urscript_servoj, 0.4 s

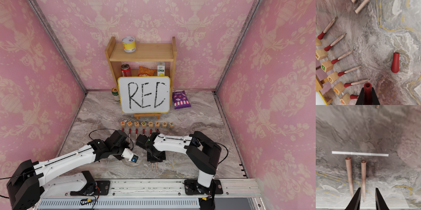R joints 61 101 62 -55 0 58, 137 -57 29, -3 -5 -100, 6 -100 5, 22. L joints -46 66 36 -30 -1 77, 189 110 75, 34 -34 -87, -75 46 -47, 10. Camera -122 -64 874, 63 0 -78, -1 -100 -1
servoj([1.0676, 1.7609, 1.0881, -0.9564, 0.0067, 1.0088]) # right
rq_move(195) # right
servoj([-0.8050, 1.1537, 0.6214, -0.5319, -0.0111, 1.3402]) # left
rq_move(226) # left

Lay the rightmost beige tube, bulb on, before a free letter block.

servoj([1.1189, 1.7195, 1.0193, -0.8839, 0.0074, 1.0806]) # right
rq_move(193) # right
servoj([-0.6142, 1.0801, 0.5391, -0.2913, 0.1922, 1.6196]) # left
rq_move(238) # left
